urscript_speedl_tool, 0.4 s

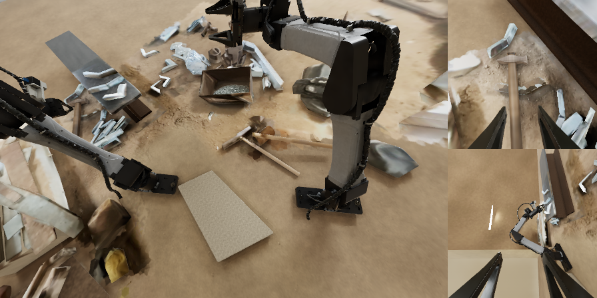R -51 257 514, -100 0 -7, 0 100 -2, 63. L -701 485 417, -14 78 61, 97 -1 24, 47. Camera 575, -5 91 41, 100 6 0

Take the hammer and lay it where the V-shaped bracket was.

speedl(in_tool([0.000, 0.000, 0.000, 0.00, 0.00, 0.00]), a=5) # right
rq_move(80) # right
speedl(in_tool([0.014, 0.001, -0.032, 0.00, 0.00, 0.00]), a=5) # left
rq_move(123) # left
